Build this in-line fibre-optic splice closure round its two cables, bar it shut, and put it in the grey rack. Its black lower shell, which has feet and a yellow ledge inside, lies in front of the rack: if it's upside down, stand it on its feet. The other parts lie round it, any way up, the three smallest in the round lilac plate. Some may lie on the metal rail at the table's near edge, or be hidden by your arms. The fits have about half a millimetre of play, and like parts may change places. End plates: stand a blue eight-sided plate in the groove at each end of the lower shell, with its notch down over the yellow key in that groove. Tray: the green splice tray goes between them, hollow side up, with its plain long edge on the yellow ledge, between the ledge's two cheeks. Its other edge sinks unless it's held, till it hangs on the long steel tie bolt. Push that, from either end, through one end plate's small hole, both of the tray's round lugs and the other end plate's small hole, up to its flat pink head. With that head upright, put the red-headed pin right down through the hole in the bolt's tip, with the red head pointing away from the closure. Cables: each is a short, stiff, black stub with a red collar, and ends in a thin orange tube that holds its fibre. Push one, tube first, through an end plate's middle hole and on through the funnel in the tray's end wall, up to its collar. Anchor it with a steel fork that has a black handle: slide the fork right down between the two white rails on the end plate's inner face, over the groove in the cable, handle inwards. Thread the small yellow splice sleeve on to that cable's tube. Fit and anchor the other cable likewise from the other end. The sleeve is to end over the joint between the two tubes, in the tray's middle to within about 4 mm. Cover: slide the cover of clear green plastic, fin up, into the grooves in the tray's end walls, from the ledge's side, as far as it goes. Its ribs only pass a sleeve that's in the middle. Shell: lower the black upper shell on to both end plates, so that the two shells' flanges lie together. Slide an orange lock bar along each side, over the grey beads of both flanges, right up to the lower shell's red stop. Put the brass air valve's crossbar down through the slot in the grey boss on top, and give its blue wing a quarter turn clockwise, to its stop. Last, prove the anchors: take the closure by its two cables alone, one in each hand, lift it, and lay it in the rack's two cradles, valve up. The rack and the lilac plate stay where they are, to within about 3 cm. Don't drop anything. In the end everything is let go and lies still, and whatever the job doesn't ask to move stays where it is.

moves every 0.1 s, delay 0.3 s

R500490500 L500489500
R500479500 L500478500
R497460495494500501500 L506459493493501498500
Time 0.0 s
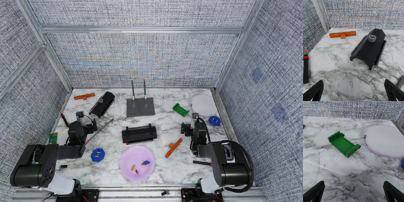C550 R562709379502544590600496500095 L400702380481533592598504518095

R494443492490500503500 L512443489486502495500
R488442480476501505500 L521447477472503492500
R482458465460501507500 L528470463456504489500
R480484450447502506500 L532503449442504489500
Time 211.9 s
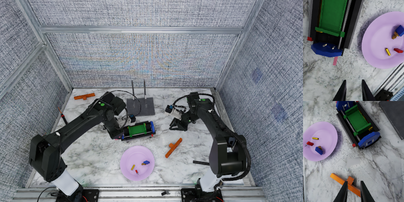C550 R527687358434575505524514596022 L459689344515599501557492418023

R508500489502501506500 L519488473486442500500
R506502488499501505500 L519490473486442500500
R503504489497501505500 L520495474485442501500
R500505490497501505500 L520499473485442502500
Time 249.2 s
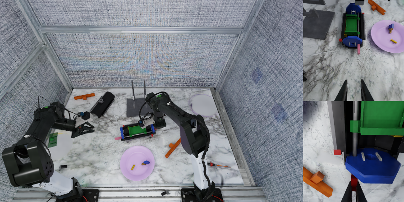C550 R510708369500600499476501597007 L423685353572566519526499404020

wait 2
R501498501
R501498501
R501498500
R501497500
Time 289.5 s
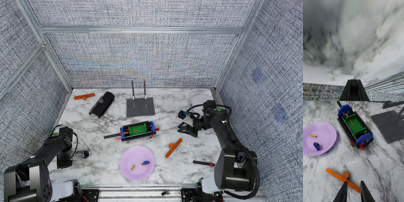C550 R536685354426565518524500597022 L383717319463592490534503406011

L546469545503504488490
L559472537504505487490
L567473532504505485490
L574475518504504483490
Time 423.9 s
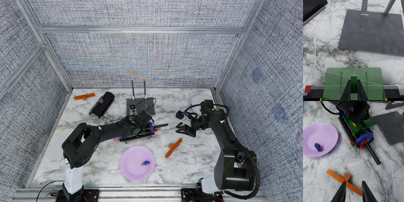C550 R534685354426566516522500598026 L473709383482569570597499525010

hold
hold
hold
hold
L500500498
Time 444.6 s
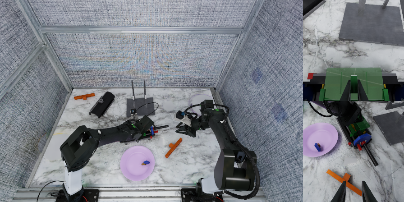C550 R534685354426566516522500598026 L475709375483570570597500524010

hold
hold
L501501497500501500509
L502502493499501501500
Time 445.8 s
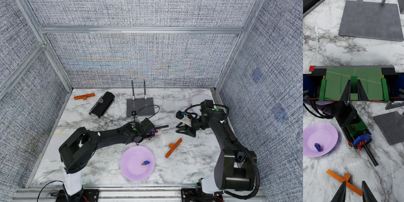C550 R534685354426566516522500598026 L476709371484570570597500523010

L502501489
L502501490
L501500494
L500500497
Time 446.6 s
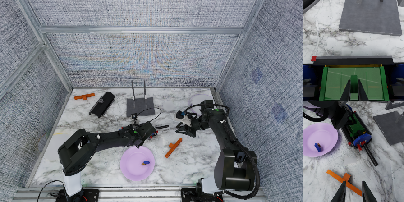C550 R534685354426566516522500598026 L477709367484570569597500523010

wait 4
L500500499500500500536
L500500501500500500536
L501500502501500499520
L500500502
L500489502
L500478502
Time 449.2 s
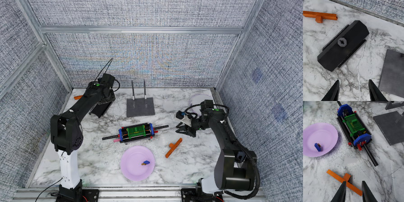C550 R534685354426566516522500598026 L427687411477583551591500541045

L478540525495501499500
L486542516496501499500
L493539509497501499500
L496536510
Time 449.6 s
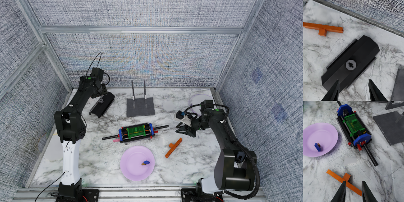C550 R534685354426566516522500598026 L413692424478585548591499542045

L498530510
L498523511
L497518511
L497518510
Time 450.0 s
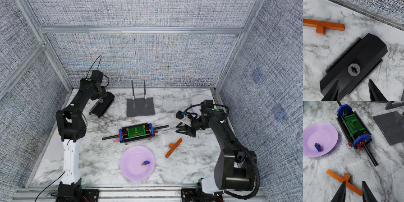C550 R534685354426566516522500598027 L411699424478587545591501542045

L497518509
L497519508
L497519508
L497519508
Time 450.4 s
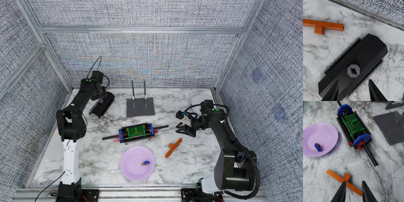C550 R534685354426566516522500598027 L411699425478586546591500542045

L497519508
L497519508
L497519508
L497519508
L497519508
L497518506
L497515504
L498509502
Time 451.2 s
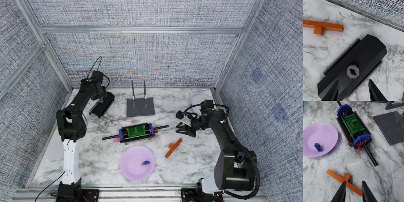C550 R534685354426566516522500598027 L411700426479586547591500542045

L499502502
hold
hold
hold
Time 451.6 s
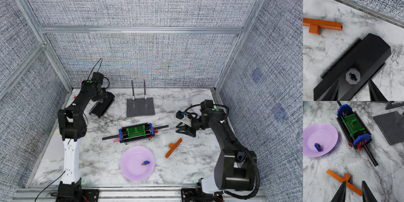C550 R534685354426566516522500598027 L411704427479587545591500542045

L499506501
L499511500
L498517500
L498517500
L498512502
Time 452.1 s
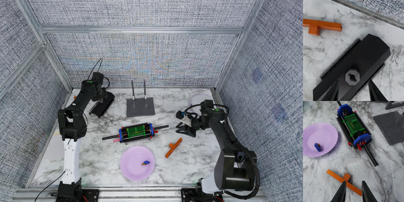C550 R534685354426566516522500598027 L411705427479586546591500542045

L498510503
L499507503
L500503504
L500500503
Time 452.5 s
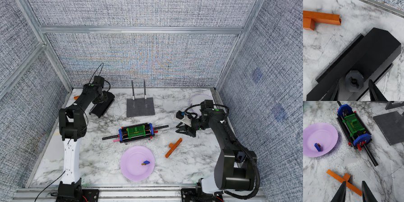C550 R534685354426566516522500598027 L410711426479587544591501542045

L500499502
hold
L499497500
L500497500
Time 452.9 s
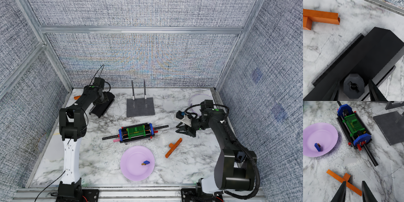C550 R534685354426566516522500598027 L410714427479587545591500542045

L500498500
L500497500
L499497500
L499498500
L500498500
L499498500
L499498500
L499497500
L500498500
L500498500
L499498499
L499497500
L499498500
L499497499
L499497499
L500498499
L499498499
L499497499
L499497499
L499497499
L499497499
L500497499
L499497499
L500498499
L500498499
L500497499
L500498499
L499497499
L500497499
L500498499
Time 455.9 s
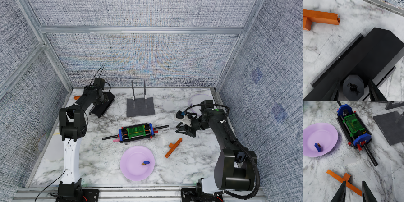C550 R534685354426566516522500598027 L410714427479587546591500542045

L500497499
L500498499
L499497499
L499498499
L499497499
L500497499
L500498499
L499497499
L500497499500500500460
L500498499500500500460
L500497499500500500473
L500497499500500500472
L500497499500500500472
L500497499
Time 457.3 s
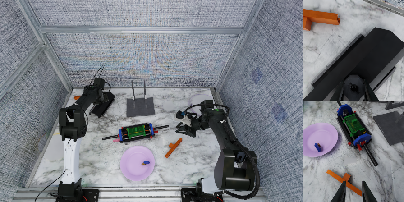C550 R534685354426566516522500598027 L410714427479587546591500541029

L500497499
L500497499
L500498499
L500498499
L500498499
L500498499
L500498499
L500498499
L500498499
L500498499
L500498499
L500498499
L500486499
L500475499
L502453498
L504433498501501500490
L516421491503505500490
L528425478502510500490
L541442459497515501490
L555439451498520500490
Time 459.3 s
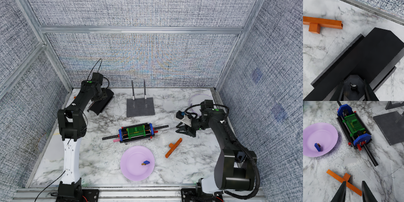C550 R534685354426566516522500598027 L410701427480587546591499541029

L563436448502524499490
L565438447505526499490
L563450446505527499490
L563460448505528499490
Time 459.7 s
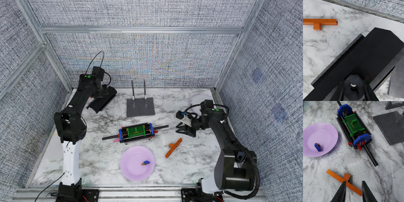C550 R534685354426566516522500598027 L421686416486589544596502528029

L565472449505529499490
L567478449505530498490
L568486450506530497490
L569488452508530496490
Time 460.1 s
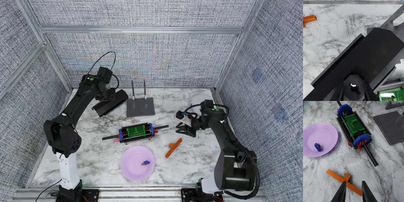C550 R534685354426566516522500598027 L441674397499589546600501500029

L564497457508527495490
L561502462508525494490
L550510474508519494490
L542515482509515494490
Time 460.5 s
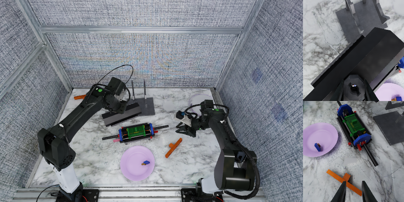C550 R534685354426566516522500598027 L461675377512590541595501469029

L530513495509509493490
L522508503509505492490
L517498511510502492490
L516493512510501492490
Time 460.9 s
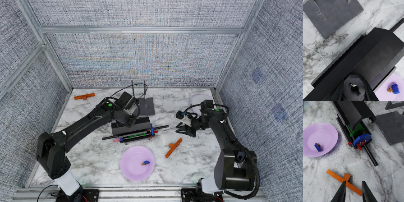C550 R534685354426566516522500598027 L473686364520591536587501450029

L514486512510501492490
L513483510509501493490
L511481509508501494490
L511480508507501494490
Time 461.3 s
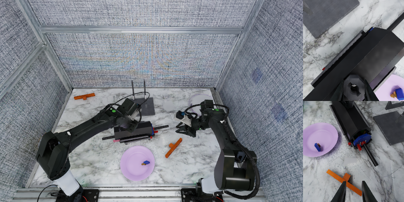C550 R534685354426566516522500598027 L475692363521591536586501448029

L510480507507501494490
L510480506507501494490
L510480507507501494490
L509481506507501495490
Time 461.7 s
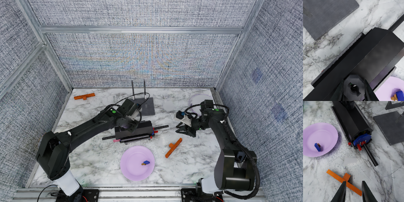C550 R534685354426566516522500598027 L475693364522590538586500448029

L509482506506501495490
L509482506506501495490
L509482506506501495490
L509482506506501495490
L509482506506501495490
L509483506506501495490
L508485505505500496490
L506490504504500497490
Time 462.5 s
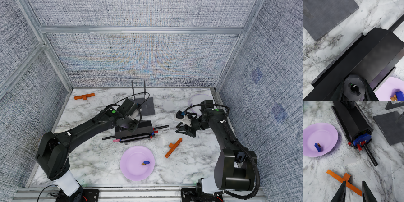C550 R534685354426566516522500598027 L476692364523590538585500448029

L505493503502500498490
L504494503
L504495502
L504495502
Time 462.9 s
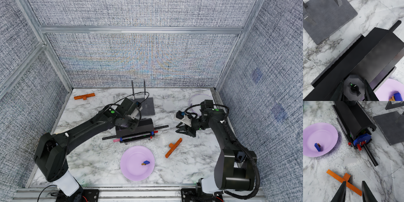C550 R534685354426566516522500598027 L477690365526587541585500448029

L504495502
L504495502
L504494502
L504495502
L503495502
L503495503
L503495502
L503495502
L502496502
L502496502
L502496502
L502496502
L502496502
L502496502
L502497502
L501499501
hold
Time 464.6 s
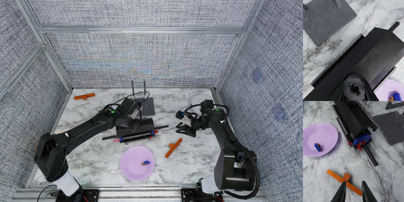C550 R534685354426566516522500598027 L477689365526587542585500447029

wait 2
L500505500
L500509500
L500513500
L499519498
L498523497
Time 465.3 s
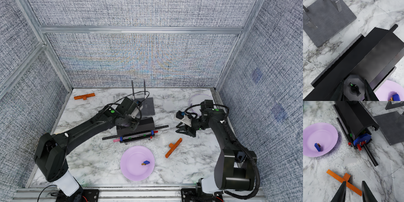C550 R534685354426566516522500598027 L478688366527586543585499448029

L497524496498500502490
L498522497
L498521498
L498517498
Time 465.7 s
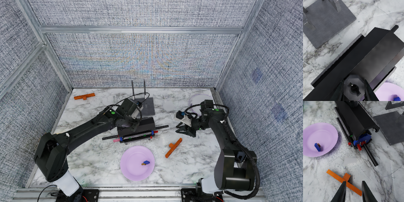C550 R534685354426566516522500598027 L478690366528585544585499448029

L497515498
L497514497497500502490
L496515496497500502490
L496515496497500503490
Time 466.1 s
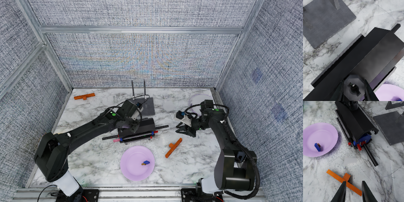C550 R534685354426566516522500598027 L479692366529585544585499447029

L496515496497500503490
L496515496497500503490
L496515496497500503490
L496515496497500503490
L496514496497500502490
L497511498497500502490
L499507499
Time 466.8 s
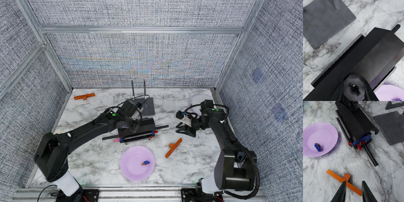C550 R534685354426566516522500598027 L479693366529585544585499447029

L499505500
L499505500
L500505500
L499505500
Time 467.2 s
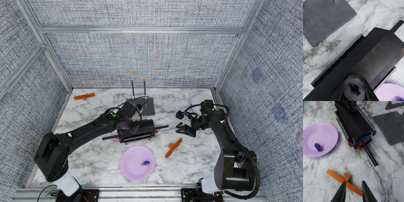C550 R534685354426566516522500598027 L478695365528586543585499447029

L499505500
L499505500
L500505500
L500505500
L499505500
L499505500
L499506500
L499507500
L499507500
L499507500
L499507500
L499507500
L499506500
L499504500
L499502500
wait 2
L500504500
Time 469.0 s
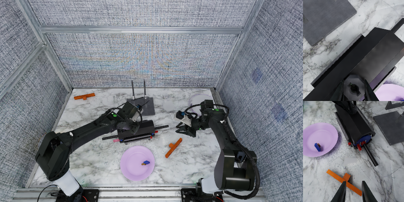C550 R534685354426566516522500598027 L478696365527587542585499447029

L500506500
L500508500
L500509501
L500508501
L500509501
L500509501
L500509501
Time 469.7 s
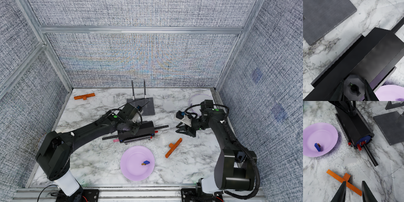C550 R534685354426566516522500598027 L478698365527587542585499447029

L500509501
L500508501
L500505501
L500503501
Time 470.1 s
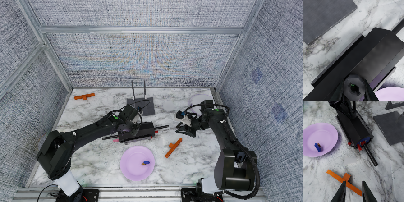C550 R534685354426566516522500598027 L478701365527587542585499448029

L500502500
L500502500
L500502500
L500502500
L500502500
L500503500
L499502501
L499502500
L500502500
L500502500
L500502500
L500501500500500500514
L501499500500500500510
L500499500500500500509
L498501498
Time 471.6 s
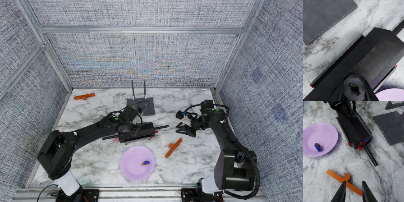C550 R534685354426566516522500598027 L478702365527587542585500448029

L497491497
L497480497
L492463500499499501500
L488449505499497501500
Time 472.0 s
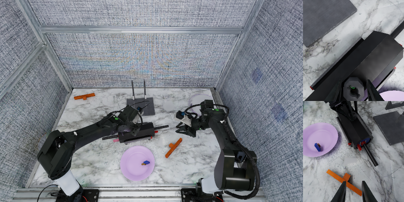C550 R534685354426566516522500598027 L479701366528585544585499448039

L465456518500491500500
L443467529501485500500
L426485535501481500500
L425491538502480500500
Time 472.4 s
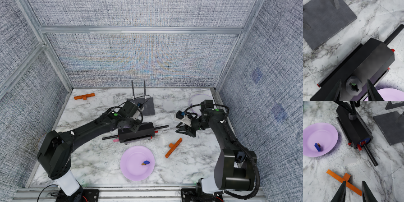C550 R534685354426566516522500598027 L479693369528585545586499449039

L430494538504482500500
L434495539506483499500
L436500542506484500500
L436506544506485500500
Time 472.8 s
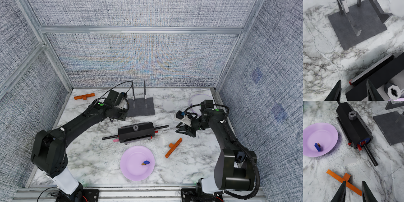C550 R534685354426566516522500598027 L457688383519583552595498469039

L437511545505485501500
L437510547505486501500
L438505550507487501500
L438501552509487501500
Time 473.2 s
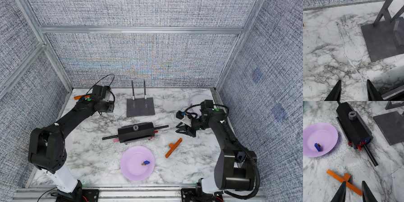C550 R534685354426566516522500598027 L435690396508580560599498489039

L437502551509488501500
L438505550508489502500
L438508550507490502500
L438511549506490502500
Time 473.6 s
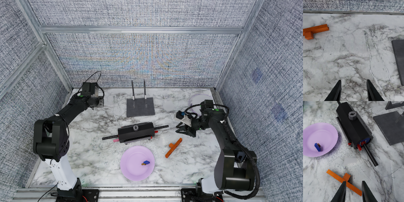C550 R534685354426566516522500598027 L416695409499577563600498504039

L441513545505491502500
L444515542503492502500
L452517535502494502500
L458518530501495501500
